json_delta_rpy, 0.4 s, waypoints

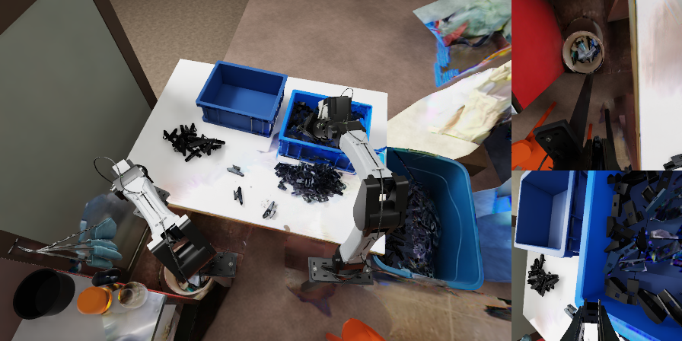R 457 -90 176, 53 51 -68, -8 -77 -64, 13. L 135 380 117, -1 4 -100, 94 -35 -2, 10. Camera -133 43 959, 46 3 -89, 5 -100 -1

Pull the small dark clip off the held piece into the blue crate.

{"right": {"position": {"x": 30.1, "y": -24.4, "z": -39.3}, "rotation": {"roll": -7.4, "pitch": 1.2, "yaw": 5.7}, "grip": 0.00}, "left": {"position": {"x": -33.9, "y": 28.9, "z": -10.7}, "rotation": {"roll": -2.1, "pitch": 0.0, "yaw": -1.5}, "grip": 0.00}}
